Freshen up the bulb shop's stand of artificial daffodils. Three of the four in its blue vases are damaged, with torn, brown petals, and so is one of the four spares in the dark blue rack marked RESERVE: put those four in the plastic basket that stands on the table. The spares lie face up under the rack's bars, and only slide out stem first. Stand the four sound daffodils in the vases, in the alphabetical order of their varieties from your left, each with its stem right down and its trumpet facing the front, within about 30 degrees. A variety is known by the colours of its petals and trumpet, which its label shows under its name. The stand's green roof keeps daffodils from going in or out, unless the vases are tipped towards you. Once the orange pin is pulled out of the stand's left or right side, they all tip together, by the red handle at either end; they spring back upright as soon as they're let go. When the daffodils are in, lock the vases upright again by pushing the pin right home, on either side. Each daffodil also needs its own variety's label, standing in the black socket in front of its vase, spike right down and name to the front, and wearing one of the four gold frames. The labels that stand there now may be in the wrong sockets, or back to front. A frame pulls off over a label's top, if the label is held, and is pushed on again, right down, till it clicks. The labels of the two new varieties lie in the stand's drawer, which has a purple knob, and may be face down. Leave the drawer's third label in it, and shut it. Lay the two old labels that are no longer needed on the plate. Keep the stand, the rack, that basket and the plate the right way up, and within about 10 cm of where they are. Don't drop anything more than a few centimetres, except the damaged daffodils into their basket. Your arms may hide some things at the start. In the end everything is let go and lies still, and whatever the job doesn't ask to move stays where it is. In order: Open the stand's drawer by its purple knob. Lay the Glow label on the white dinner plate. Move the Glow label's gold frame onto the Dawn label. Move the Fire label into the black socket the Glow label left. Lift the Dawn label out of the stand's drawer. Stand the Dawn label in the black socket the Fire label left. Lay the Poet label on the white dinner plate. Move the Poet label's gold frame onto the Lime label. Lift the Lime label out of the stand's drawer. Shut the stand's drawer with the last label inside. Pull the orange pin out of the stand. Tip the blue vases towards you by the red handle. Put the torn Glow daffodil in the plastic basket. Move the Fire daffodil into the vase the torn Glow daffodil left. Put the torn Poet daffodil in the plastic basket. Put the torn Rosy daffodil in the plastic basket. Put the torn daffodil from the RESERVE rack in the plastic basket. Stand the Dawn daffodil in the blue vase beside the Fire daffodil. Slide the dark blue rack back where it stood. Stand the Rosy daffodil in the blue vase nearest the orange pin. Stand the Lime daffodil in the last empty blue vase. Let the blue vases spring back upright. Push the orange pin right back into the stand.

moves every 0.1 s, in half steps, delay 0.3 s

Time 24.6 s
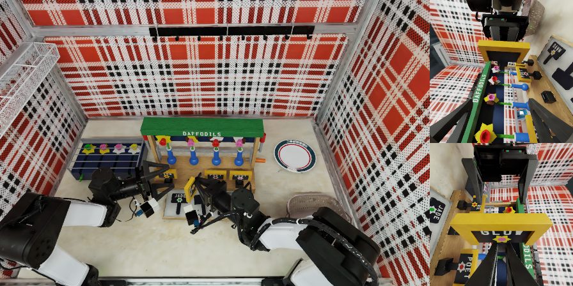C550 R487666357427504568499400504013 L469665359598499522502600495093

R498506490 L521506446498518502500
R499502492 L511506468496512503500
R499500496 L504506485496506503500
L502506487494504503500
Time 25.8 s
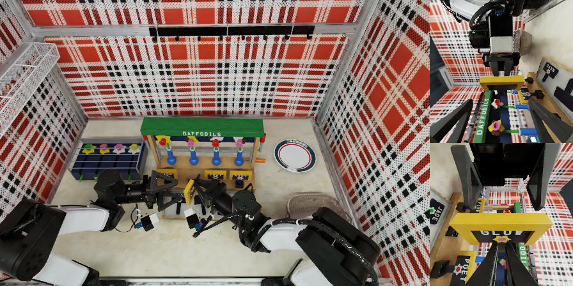C550 R487666355425502566498400501013 L475665348600500506500600500093

L506500499498502500500
L514502500498504500500
L520502499498506500500
L525502502498506500500
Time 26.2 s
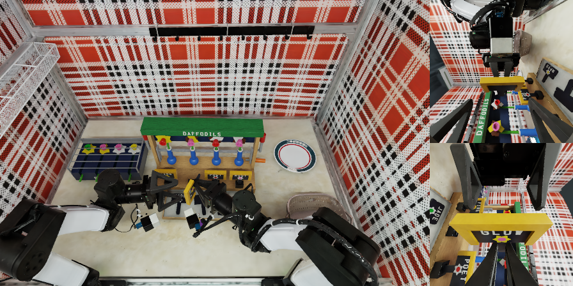C550 R487666355425502566498400501013 L475665347600500506500600500093

L526502508498506500500
L526500512498506498500
L519500513
L516498511
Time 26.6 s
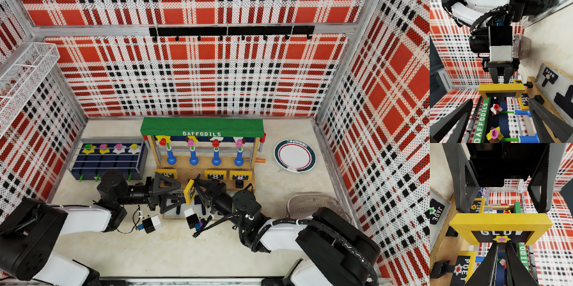C550 R487666355425502566499400502013 L478665345600501501499600498093

L516494511504502497500
L519492513
L521494515504502497500
L520494513504504497500
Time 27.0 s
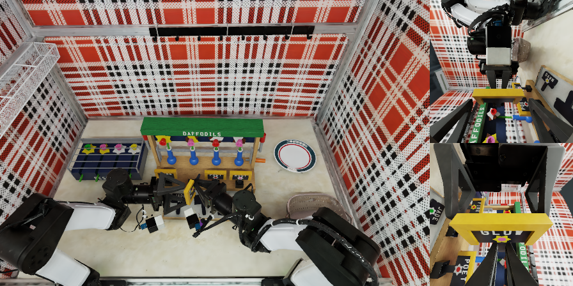C550 R487666355425502566499400502013 L480666345600501498499600496093

L519496513
L513494514
L508494511
L506494513
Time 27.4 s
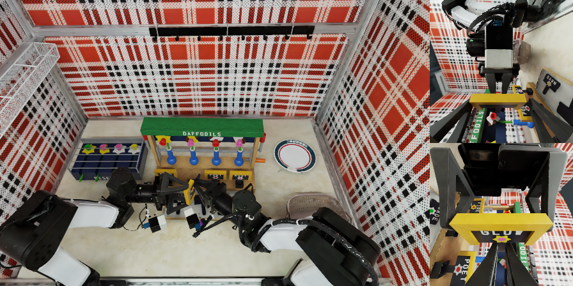C550 R487666355425502566499400502013 L483666345600501496499600495093

L506494513
L506494513
L506494513
L504494510
L501496506
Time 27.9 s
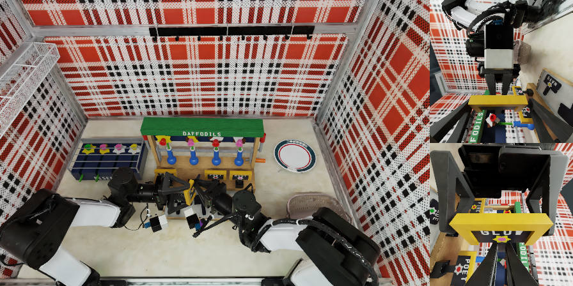C550 R487666355425502566499400502013 L483666345600501495499600496093

L501498504
hold
hold
hold
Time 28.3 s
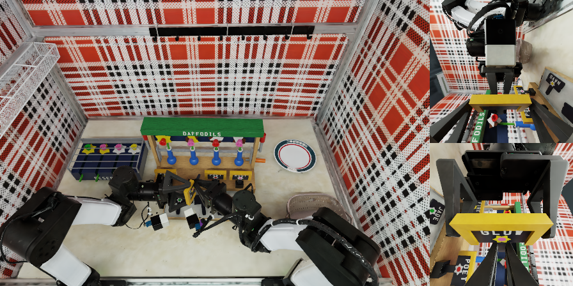C550 R487666355425502566499400502013 L484665346600500495500600497093

hold
L500502500500500500460
L500502500500500500460
L500502500500500500460
L500500500500500500460
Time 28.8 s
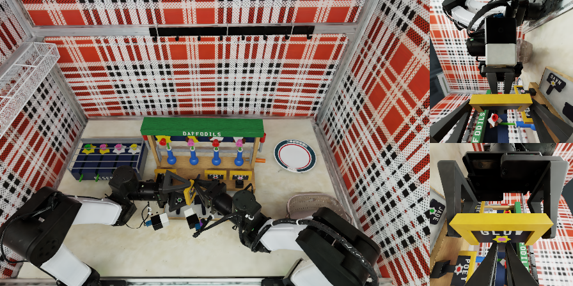C550 R487666355425502566499400502013 L484665346600500495500600497077

L500500500500500500460
L497500492
L493500483
L490500475
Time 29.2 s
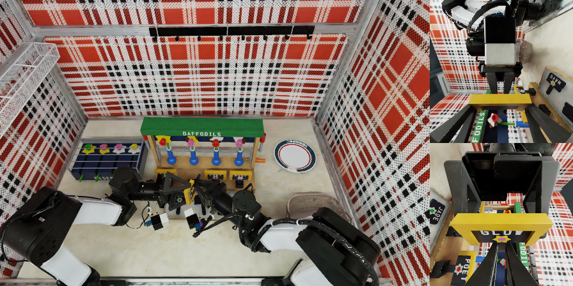C550 R487666355425502566499400502013 L484666346600500495500600497077

L486500468
L486496464
R503498504 L485496460
R505498505 L488498466
R508498509 L488498466
R505498507 L489498470
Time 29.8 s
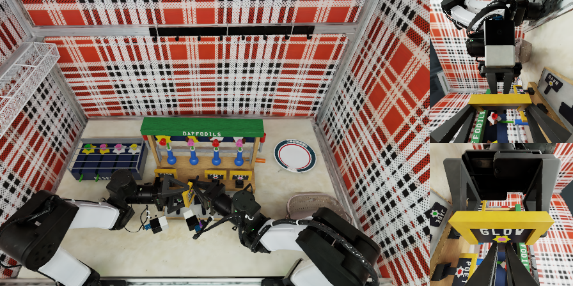C550 R485666354423503564498400502013 L483666344600500498500600497077

R505498507 L488498468
R505498507 L488498466
R503500506 L488498466
L488500466
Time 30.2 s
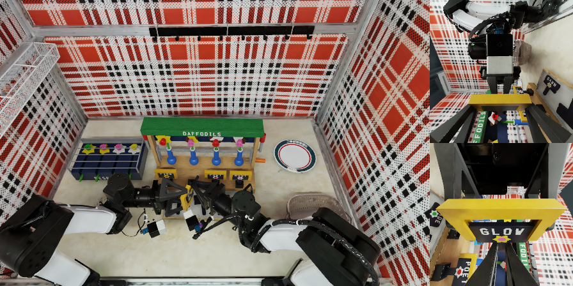C550 R486666354424502565499400502013 L481666341600500498500600497077

L489500473
R493500493 L493502481
R492500491502494500490 L495502485
R493500493502494500490 L495502485
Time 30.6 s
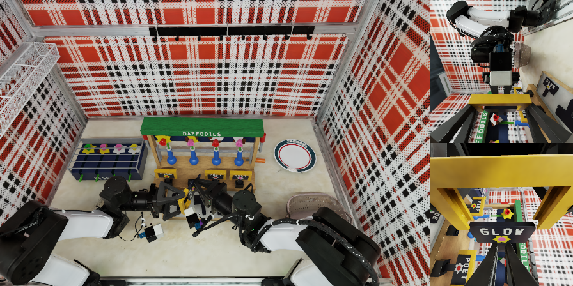C550 R487666356426502567499400502013 L480665338600499497501600498077

R493500493502494500490 L495502485
R493500493 L495502485
R495502495 L496502489
R497502496 L499502492
R498504500 L499504496
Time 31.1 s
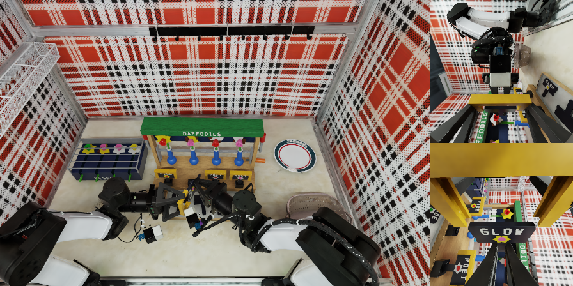C550 R487665355425502567499400501013 L480665337600499497501600498077

R498506500
R500506500
hold
hold
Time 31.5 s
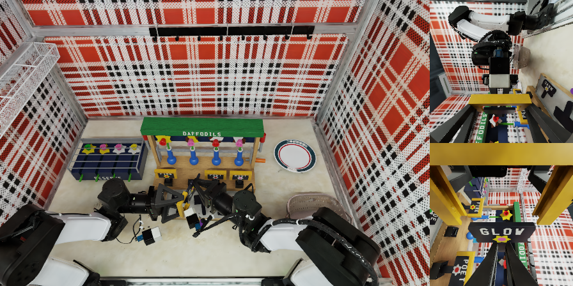C550 R487666355425501566499400501013 L480665336600500496500600497077

hold
L479500508
L458500515500498502490
R535502490495504505490 L443500520
R568500480492508510490 L439498521
R598494505482520523490 L459504509
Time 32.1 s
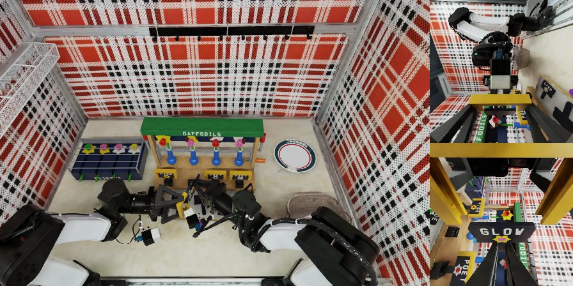C550 R487666355425502566499400501013 L478665336600500495500600497077

R606484540474530535490 L480506501
R607494569465536543490 L493504497
R608506575457538546490 L496504501
R612506570458536552490 L494504503
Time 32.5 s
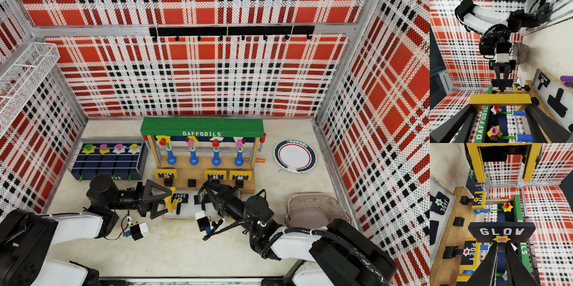C550 R500665356432499573507400505013 L471665339600500497500600497077

R614504570459536554490 L495504505
R617502567461536557490 L495504505
R617502565464536559490 L497502505
R615496565468536560490 L499502504
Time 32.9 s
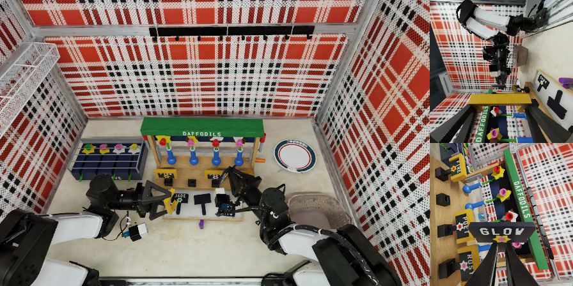C550 R520666369451501587531407518013 L470665339600500495500600497077

R615500567468536560490
R615506567468536560490
R619510567468538560490
R617516567468538560490
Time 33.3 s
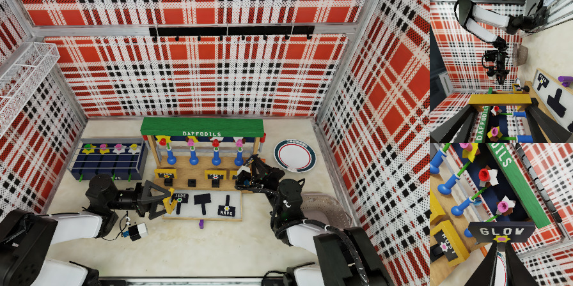C550 R541666379472504596558421520013 L470665339600500496500600498077

R617518567468538558490
R618524571465538557490
R618528571465538555490
R614536573461540554490
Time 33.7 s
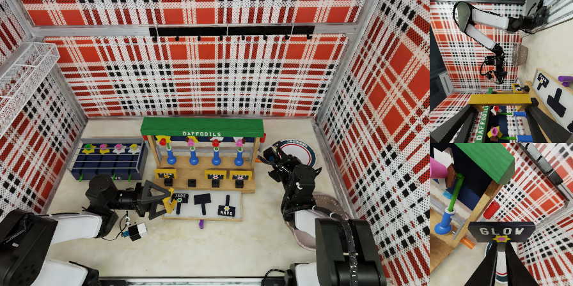C550 R561667390492512599581442513013 L470665339600500496500600498077

R612544574454540553490
R606552575448542552490
R604558571441542549490
R589574558431540547490
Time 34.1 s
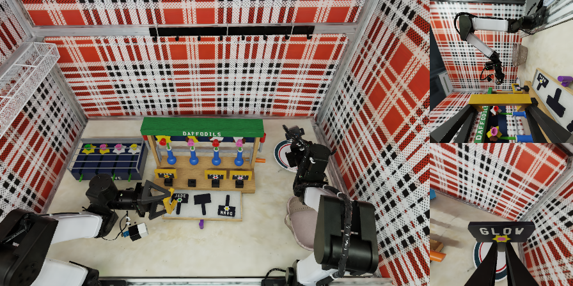C550 R580668404507526596593464503013 L470665339600500496500600497077

R579586545423538546490
R556594519414534541490
R538600495410530540490
R510600462403526537490
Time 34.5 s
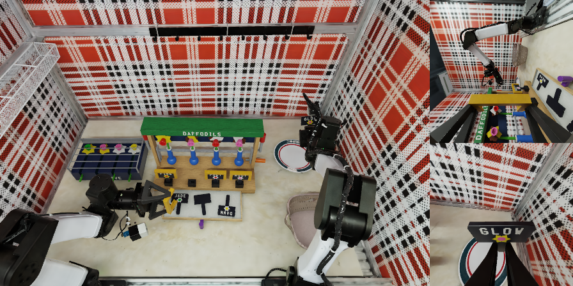C550 R596672420516550585598483492013 L470665339600500496500600497077

R491600437398522534490
R473594405396516532490
R463588379396514530490
R454584366401510527490
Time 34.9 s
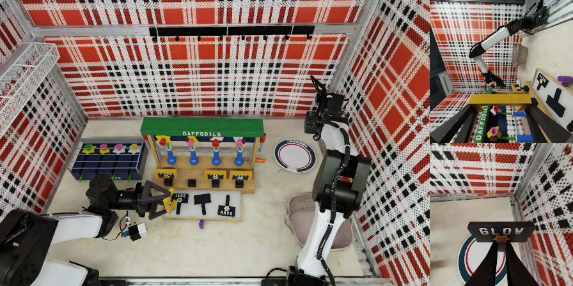C550 R602681427513581556599495484013 L470665339600500496500600497077

R448578365407508526490
R453584382426506519490
R461588403444504514490
R470564420459502509490
